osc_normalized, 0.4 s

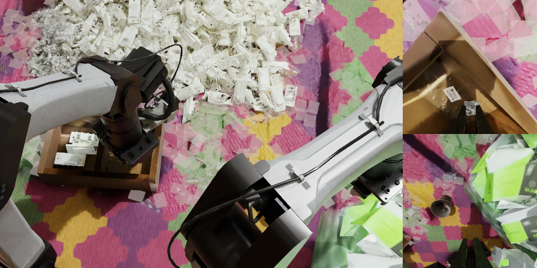R 245 -313 182, -2 2 -100, -57 -82 0, 9. L 261 60 37, 1 -1 -100, -47 -88 0, 12. Camera -86 -175 870, 45 13 -88, 28 -96 0

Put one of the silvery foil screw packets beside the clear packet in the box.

[0.000, 0.000, 0.000, 0.000, 0.000, 0.000, 0.82, -0.001, -0.003, 0.003, 0.005, -0.003, 0.004, 0.40]
